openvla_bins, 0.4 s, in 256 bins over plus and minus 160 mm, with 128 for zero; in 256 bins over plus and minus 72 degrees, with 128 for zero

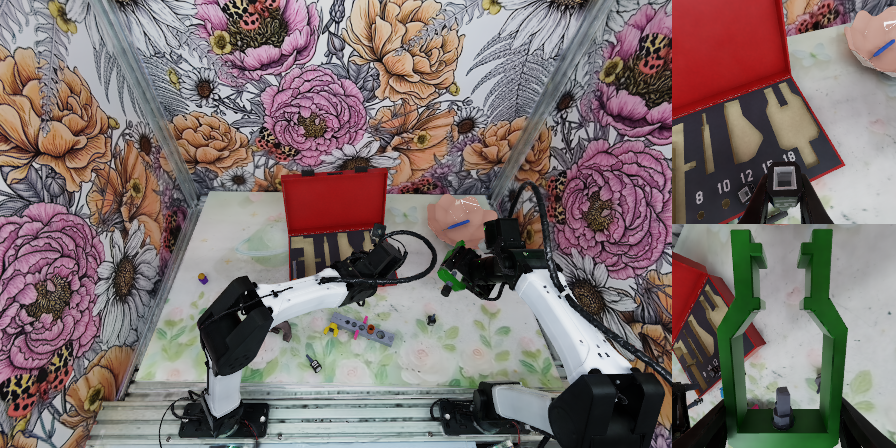R 309 130 815, -24 23 94, 75 66 3, 76. L 96 93 870, 18 -21 96, 96 26 -12, 21. Camera 881, 1 -65 -76

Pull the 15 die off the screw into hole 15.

128 130 127 129 128 126 96 129 138 148 161 104 94 0
